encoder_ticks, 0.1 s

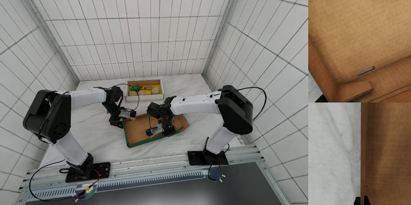R joints 60 91 55 -57 0 -47, 144 -107 35, -3 -4 -100, 98 19 -4, 2. L joints -24 97 61 -53 15 78, 245 145 45, -9 -24 -97, -98 22 4, 62. Camera -164 -1 675, 66 -7 -75, -11 -99 0
2726,3084,2672,1398,2048,1510,2,1770,3148,2742,1442,2220,2931,62

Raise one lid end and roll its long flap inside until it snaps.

2720,3085,2678,1429,2061,1526,0,1749,3154,2753,1424,2207,2831,62
